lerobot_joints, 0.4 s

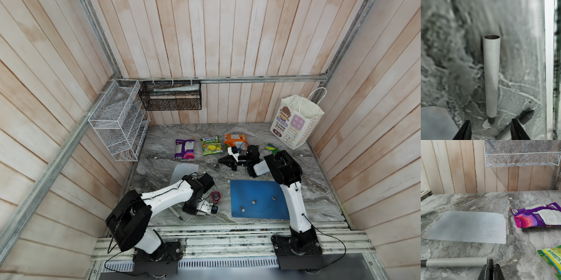R joints 19 138 68 66 -69 -2, 415 2 87, 5 100 -3, 100 -5 -4, 6. L joints -46 88 52 -57 -6 62, 172 155 57, 3 12 -99, -95 31 1, 37. Camera -117 61 905, 64 -1 -76, -3 -100 -2
{"right_j1.pos": 19.1, "right_j2.pos": 137.7, "right_j3.pos": 68.1, "right_j4.pos": 66.0, "right_j5.pos": -68.5, "right_j6.pos": -1.8, "right_grip.pos": 7, "left_j1.pos": -46.3, "left_j2.pos": 87.6, "left_j3.pos": 51.5, "left_j4.pos": -57.4, "left_j5.pos": -6.2, "left_j6.pos": 61.5, "left_grip.pos": 39}

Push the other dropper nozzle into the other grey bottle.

{"right_j1.pos": 19.8, "right_j2.pos": 139.4, "right_j3.pos": 68.2, "right_j4.pos": 70.4, "right_j5.pos": -68.4, "right_j6.pos": -0.6, "right_grip.pos": 0, "left_j1.pos": -46.3, "left_j2.pos": 87.6, "left_j3.pos": 51.5, "left_j4.pos": -57.4, "left_j5.pos": -6.2, "left_j6.pos": 61.5, "left_grip.pos": 38}
